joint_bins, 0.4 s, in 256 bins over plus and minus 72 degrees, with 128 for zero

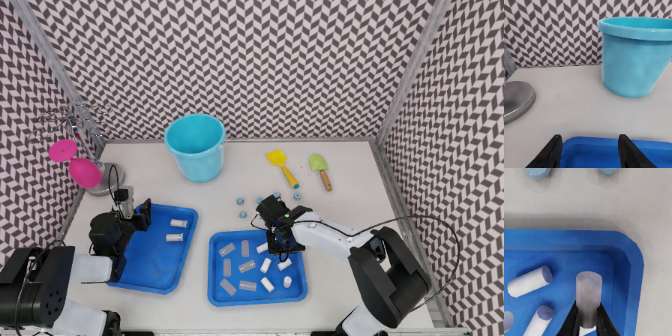R joints 37 90 53 -41 10 30, 257 -148 46, 24 -2 -97, 9 -100 5, 16. L joints 2 86 15 60 7 1, 374 296 119, 97 -9 -22, -9 -100 1, 54. Camera -124 -63 881, 64 1 -77, 0 -100 -1

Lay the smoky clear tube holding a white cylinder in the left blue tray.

132 102 104 150 136 81 37 100 98 136 61 116 138 106
